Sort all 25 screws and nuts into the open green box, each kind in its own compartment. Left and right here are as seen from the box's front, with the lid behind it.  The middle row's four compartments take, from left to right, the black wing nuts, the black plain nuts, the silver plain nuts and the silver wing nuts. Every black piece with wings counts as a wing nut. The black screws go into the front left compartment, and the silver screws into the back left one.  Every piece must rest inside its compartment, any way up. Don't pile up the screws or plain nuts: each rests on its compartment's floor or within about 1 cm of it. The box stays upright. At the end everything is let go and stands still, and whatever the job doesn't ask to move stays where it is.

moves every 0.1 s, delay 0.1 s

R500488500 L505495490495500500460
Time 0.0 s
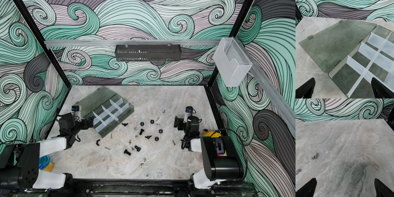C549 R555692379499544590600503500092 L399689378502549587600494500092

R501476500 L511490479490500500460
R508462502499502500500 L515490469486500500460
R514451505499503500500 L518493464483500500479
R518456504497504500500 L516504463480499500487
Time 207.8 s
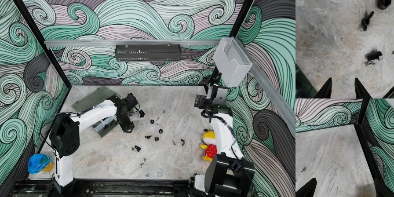C549 R580654382516563576598500479092 L473692356514599499545493411037

L548501497507508498500
L547503496506508498500
L544503497506508499500
L534501500506505499500
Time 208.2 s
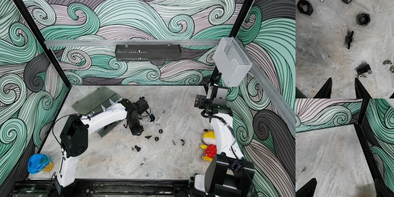C549 R580654382516563576598500479092 L485694353514599500536495407037

L524505502505503499500
L516509504504501499500
L514512506504500498500
L514513506504500498500
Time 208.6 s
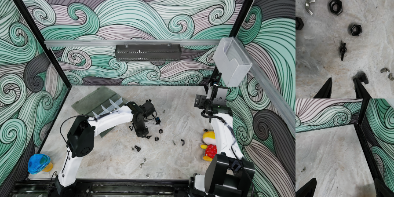C549 R580654382516563576598500479092 L491697352514599501532497405037

L514512504503500498500
L512512502
L511512500
L510511500502500500500
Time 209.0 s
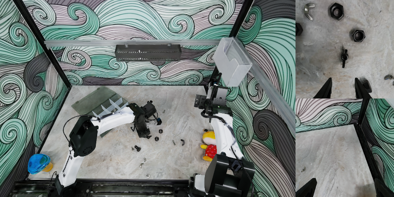C549 R580654382516563576598500479092 L493700354515599503531498405037

L510511500
L509510500
L508507500
L507504500
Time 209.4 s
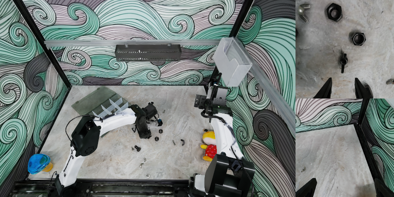C549 R580654382516563576598500479092 L494703353515599502531498405037

L506503500
L506503500
L505503500
L505503500
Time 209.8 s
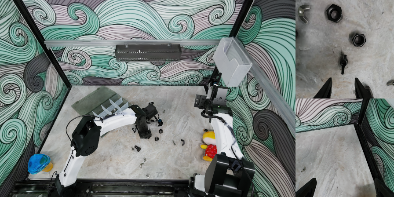C549 R580654382516563576598500479092 L495703354516599503531498405037

L505503500
L505503500
L505503500
L505503499
L505503500
L504502499
L503502500
L503502500
L503502500
L503502500
L503502500
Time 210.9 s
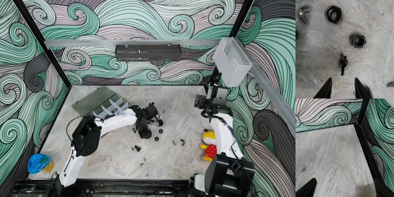C549 R580654382516563576598500479092 L495703354516599504531499405037

L502501500
hold
hold
hold
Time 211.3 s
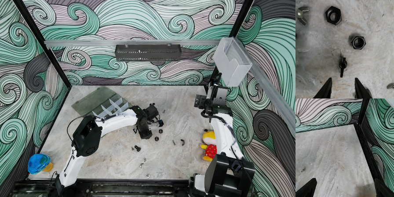C549 R580654382516563576598500479092 L496704353515599504531499405037

L502506501
L503512502
L504516502
L503517501
L503514501
L504510501
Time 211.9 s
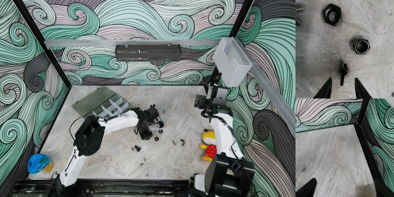C549 R580654382516563576598500479092 L496709354515599504531499405037

L504509501
L503509501
L502510501
L501508500
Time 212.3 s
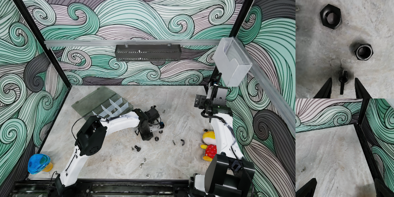C549 R580654382516563576598500479092 L497711354515599504531499405037

L500505500
L500502500
hold
hold
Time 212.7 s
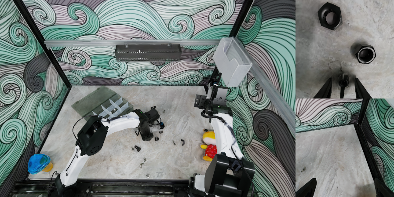C549 R580654382516563576598500479092 L498712354515599504531499405037

L500501500500501500464
L500501500500501500464
L500501500500501500484
L500501499500501500484
